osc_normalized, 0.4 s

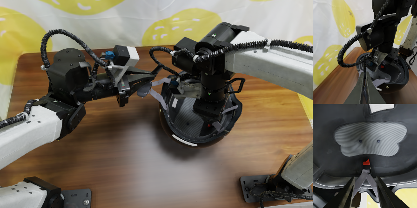R 195 -131 120, -17 -18 -97, 85 -52 -6, 47. L 265 37 216, 25 -96 -12, -97 -26 1, 5. Camera -31 60 674, 43 -7 -90, -8 -100 4

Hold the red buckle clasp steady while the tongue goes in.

[0.004, -0.016, -0.108, -0.024, 0.039, 0.015, 0.02, 0.000, 0.000, 0.000, 0.000, 0.000, 0.000, 1.00]
